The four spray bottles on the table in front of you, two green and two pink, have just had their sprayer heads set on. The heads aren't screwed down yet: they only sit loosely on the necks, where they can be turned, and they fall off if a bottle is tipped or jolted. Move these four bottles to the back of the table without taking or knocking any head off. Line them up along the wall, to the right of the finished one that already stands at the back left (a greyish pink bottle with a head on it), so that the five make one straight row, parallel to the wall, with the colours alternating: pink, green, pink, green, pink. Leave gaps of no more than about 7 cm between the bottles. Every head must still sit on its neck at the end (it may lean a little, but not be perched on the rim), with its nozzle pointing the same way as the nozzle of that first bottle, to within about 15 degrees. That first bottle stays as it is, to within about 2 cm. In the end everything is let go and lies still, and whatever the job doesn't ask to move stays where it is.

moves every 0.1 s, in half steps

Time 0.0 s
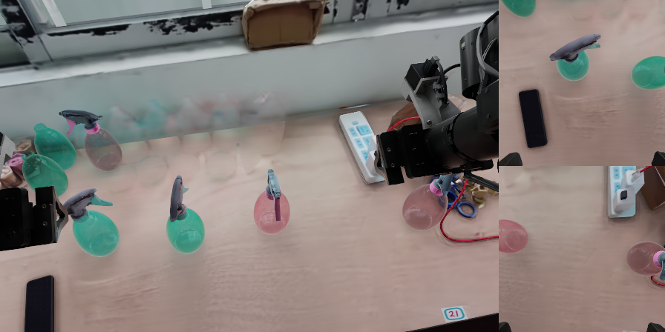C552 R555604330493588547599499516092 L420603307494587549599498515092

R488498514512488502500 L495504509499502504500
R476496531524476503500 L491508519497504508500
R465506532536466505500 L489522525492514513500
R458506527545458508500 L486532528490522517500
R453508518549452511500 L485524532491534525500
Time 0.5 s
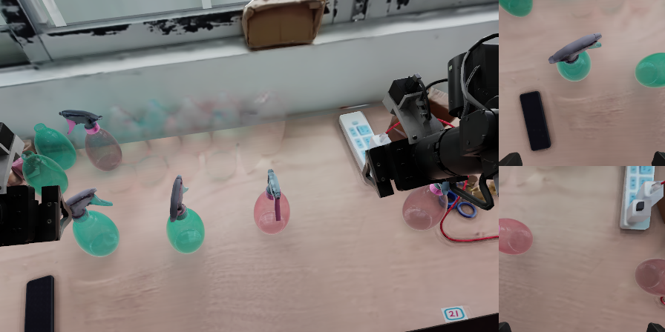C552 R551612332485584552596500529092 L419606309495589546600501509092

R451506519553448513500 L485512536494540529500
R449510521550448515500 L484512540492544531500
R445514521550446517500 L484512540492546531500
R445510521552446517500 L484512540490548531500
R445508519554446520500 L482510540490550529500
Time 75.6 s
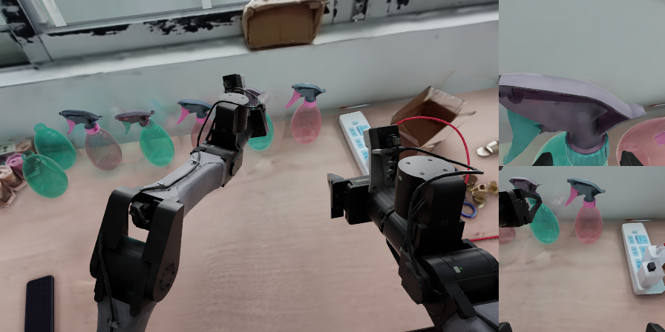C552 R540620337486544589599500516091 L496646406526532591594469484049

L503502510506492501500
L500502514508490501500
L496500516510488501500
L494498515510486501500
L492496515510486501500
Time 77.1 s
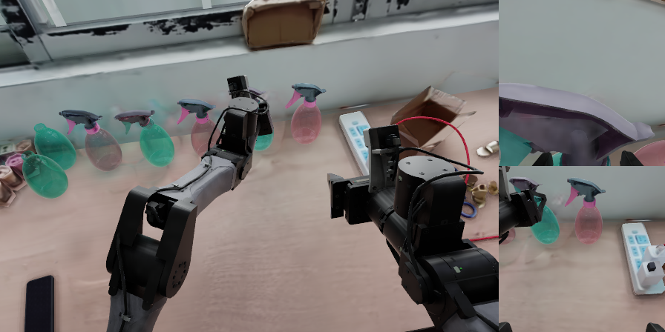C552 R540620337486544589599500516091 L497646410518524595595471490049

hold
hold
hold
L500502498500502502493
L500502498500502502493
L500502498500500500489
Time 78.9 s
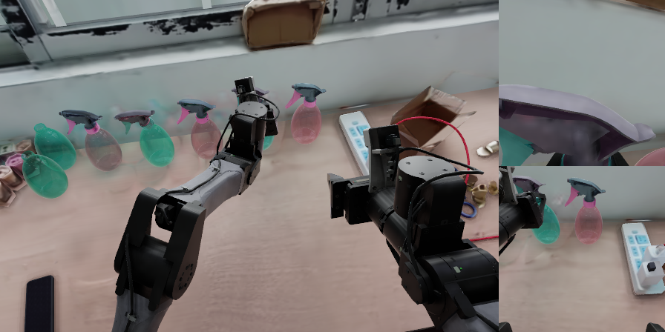C552 R540620337486544589599500516091 L499646410510518598597478494032

L488510498514480518500
L488508498516478518500
L488508496513478520500
L488506496513480520500
L490504499513480520500
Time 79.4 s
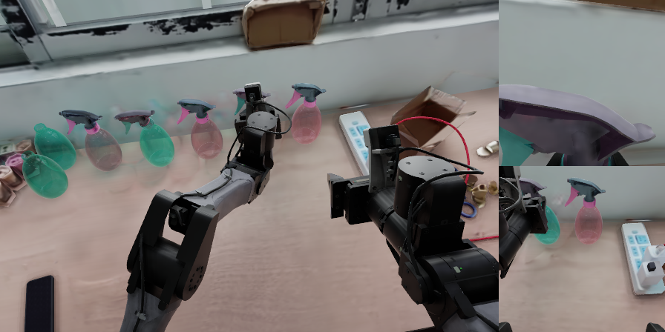C552 R540620337486544589599500516091 L498646409498509600599489503032

L492504499514482518500
L494502501512482518500
L496502499510484516500
L496502501508486515500
L496502501506488513500
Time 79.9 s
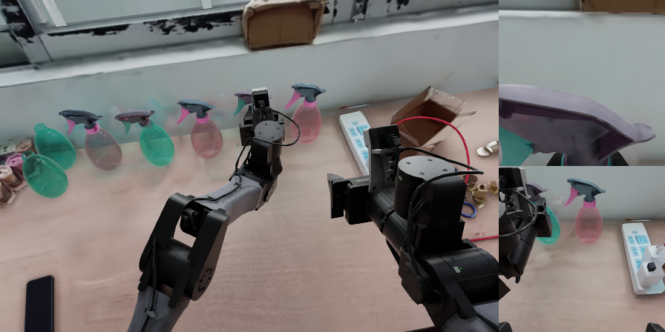C552 R540620337486544589599500516091 L498647409488500599599498512032

L496500501505490511500
L496500501503492506500
L496500501501494504500
hold
hold
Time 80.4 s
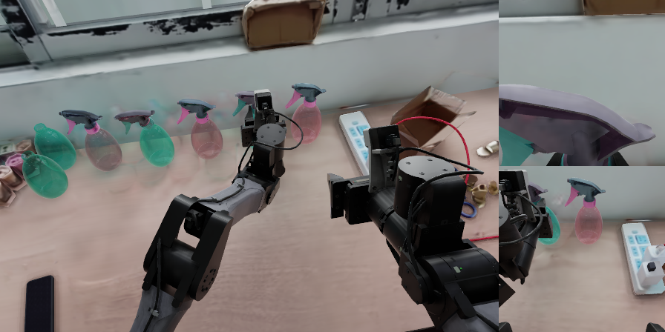C552 R540620337486544589599500516091 L498647409485497599599502515032

L497500504
hold
hold
hold
hold
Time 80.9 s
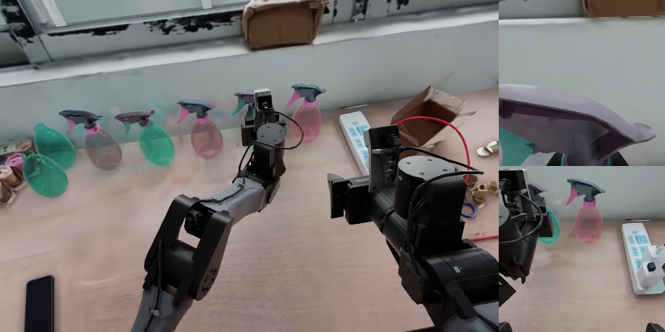C552 R540620337486544589599500516091 L498646409484497599599501516032

L500504500
L500504500
L500504500
L500506502
L502506502
L502508500
L502508500
L502508500
L502508500
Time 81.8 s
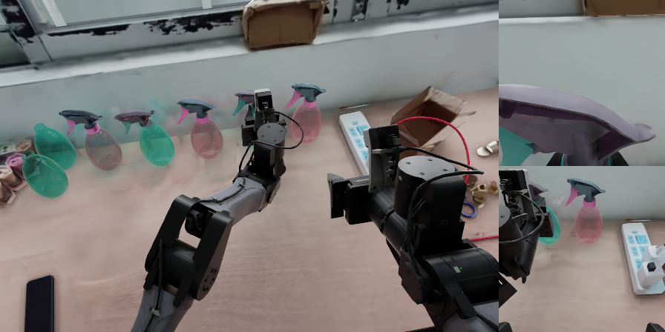C552 R540620337486544589599500516091 L498647409484497599599502516032

L502508500
L502510498
L502510498
L502510498
L502512498
L502512498
L502514500
L502514500
L502514500
L502514498
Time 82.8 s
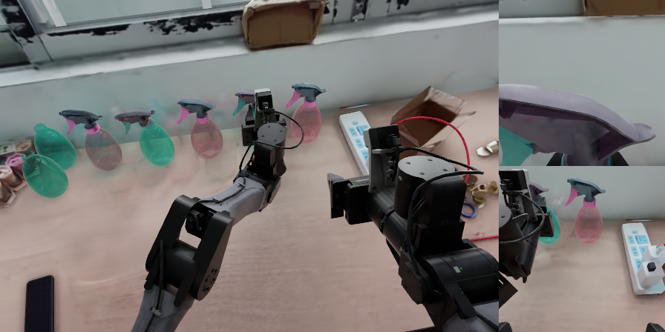C552 R540620337486544589599500516091 L498647410484497599599501516032

L502514498
L502514498
L502514498
L502514498
L500514500
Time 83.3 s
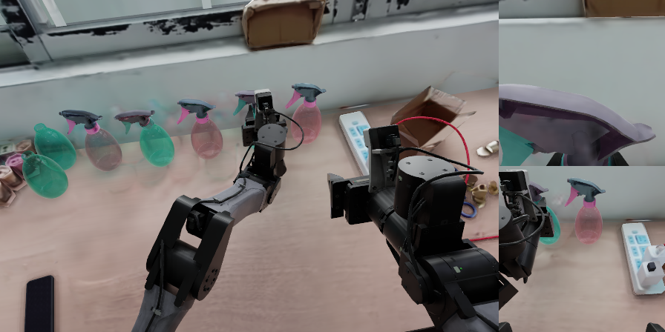C552 R540620337486544589599500516091 L498647409484496599599501516032

L500512500
L500512500
L500512500
L500512500
L500512500
L500512500
L500512500
L500500500500500500500
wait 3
L500500500500500500514
L500500500500500500505
L500496500
L500478500504500499495
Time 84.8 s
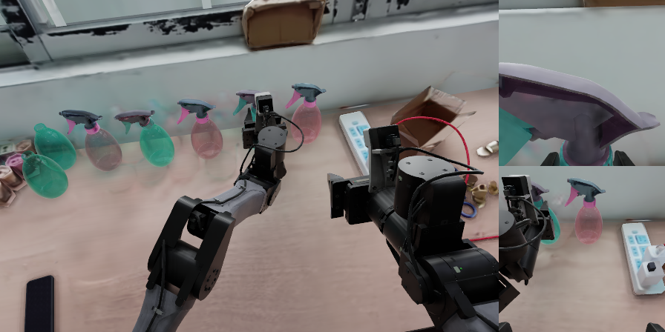C552 R540620337486544589599500516091 L498649409484497599599501516039

L500482500502500498504
L500484500
L500484500502500498509
L500480500504500499507
L500478500
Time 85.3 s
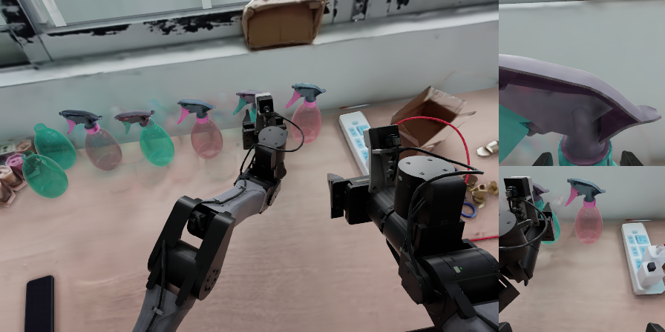C552 R540620337486544589599500516091 L498650409484498599599503516049

L500476500506500497500
L500476500506500497500
L500476500506500497500
L500476500506500497500
L500478500506500497500
L500478500505500497500
L500478500505500497500
L500478500
L500480500
L500480500
L500482500
L500482500
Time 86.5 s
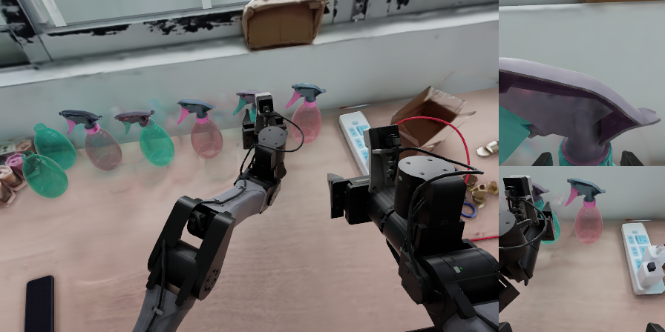C552 R540620337486544589599500516091 L498650409484498599599502516049

L500484500
L500484500
L500486500
L500488500
L500494500
hold
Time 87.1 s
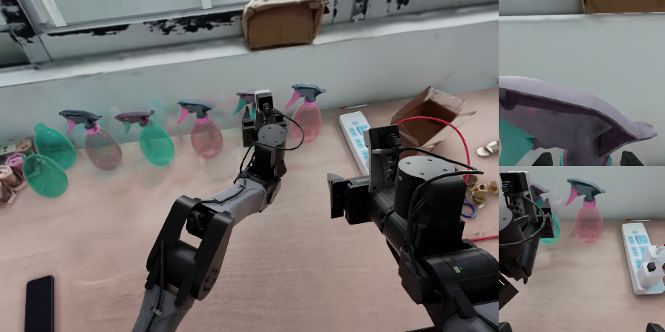C552 R540620337486544589599500516091 L498647409484497599599501516049

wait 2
L501502496
L501502490
L502504482
L504506474498500500500
L507508463496500499500
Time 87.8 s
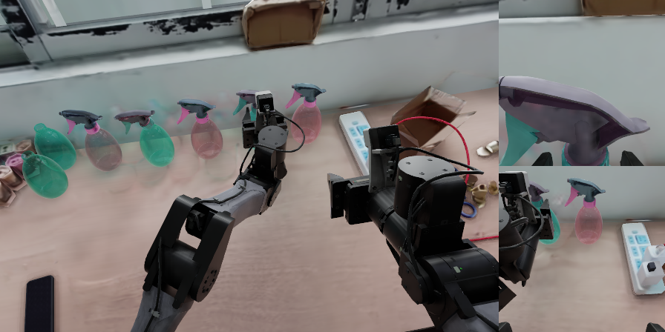C552 R540620337486544589599500516091 L498647408484497599599501516049

L509508453494498499500
L501506437492498499540
L494504426492496497540
L466502427490496497522
L445500434491496495500
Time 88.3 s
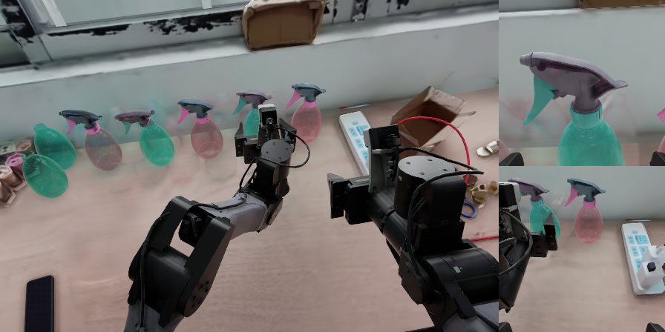C552 R540620337486544589599500516091 L499647394487503599599504513090

L440504451491496495500
L433506460491496495500
L420512469489498494500
L405518471484500496500
L400516476484500496500
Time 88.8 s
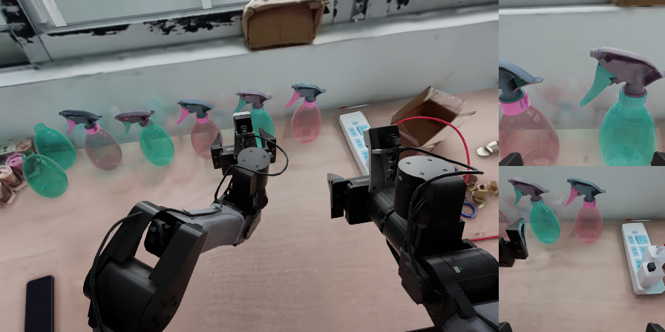C552 R540620337486544589599500516091 L488644385485508598599502515091

L404516477484504496500
L412524476482506498500
L414532476480506499500
L414538476476506501500
L416540476476508501500
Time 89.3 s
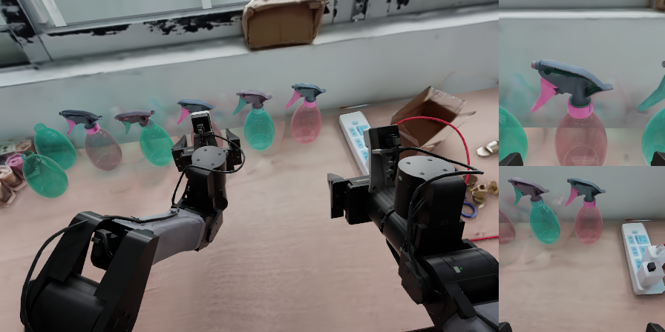C552 R540620337486544589599500516091 L469640380485512598599500516091

L415542474474508500500
L413542474474508500500
L415546472472508500500
L421546473472508500500
L429548474474510500500
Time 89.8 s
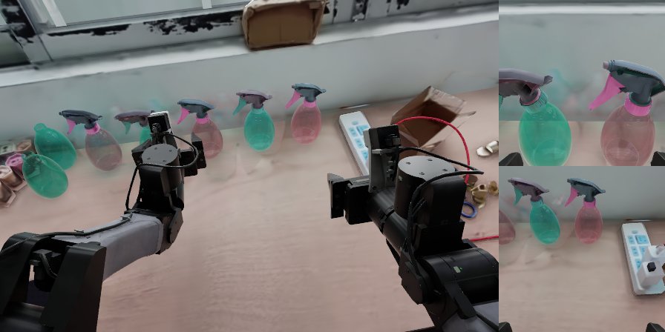C552 R540620337486544589599500516091 L450638376486520597599499515091

L441550476474510500500
L450552479476510501500
L470552482477508503500
L476552483479508503500
L476550483479506503500
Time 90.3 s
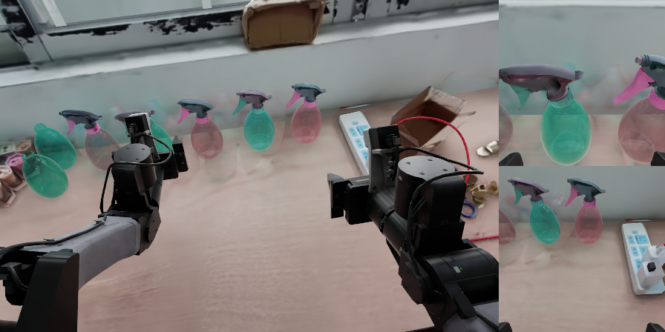C552 R540620337486544589599500516091 L442639374489524596599498512091

L472548484479506503500
L470544484481504503500
L474542484481504503500
L476544483481504503500
L474544482481504503500
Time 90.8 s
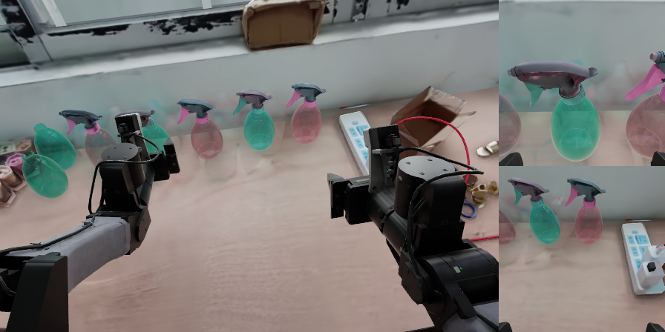C552 R540620337486544589599500516091 L438638373489527596599498512091

L476544485483504504500
L482546485483504504500
L490546486483504504500
L494544487485502504500
L492544487485502504500
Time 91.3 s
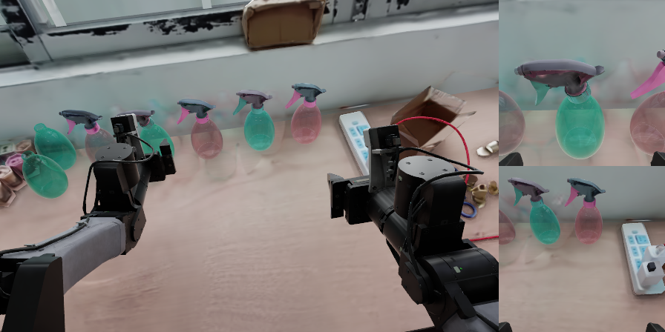C552 R540620337486544589599500516091 L436639373490528596599498511091

L491542489485502504500
L491536491487502504500
L493526495492500503500
L496520497
L500514498
